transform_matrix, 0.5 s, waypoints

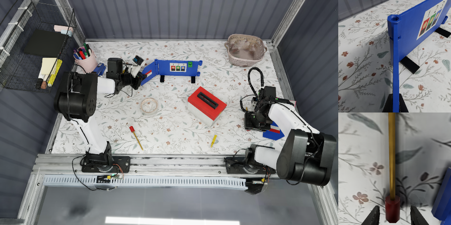R 170 -332 21, 12 -1 -99, -13 -99 0, 36. L 428 165 68, 59 -62 -51, -73 -69 -1, 4. Camera -196 23 840, 47 2 -88, 1 -100 -1
right matrix: 0.984 -0.135 0.117 0.170 -0.134 -0.991 -0.013 -0.332 0.118 -0.003 -0.993 0.021; gripper: 0.036
left matrix: 0.348 -0.728 0.591 0.428 -0.376 -0.686 -0.623 0.165 0.859 -0.006 -0.513 0.068; gripper: 0.004

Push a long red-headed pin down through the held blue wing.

right matrix: 0.985 -0.128 0.118 0.171 -0.126 -0.992 -0.021 -0.331 0.119 0.006 -0.993 0.015
left matrix: 0.355 -0.725 0.591 0.428 -0.364 -0.689 -0.626 0.165 0.861 0.007 -0.509 0.068; gripper: 0.000
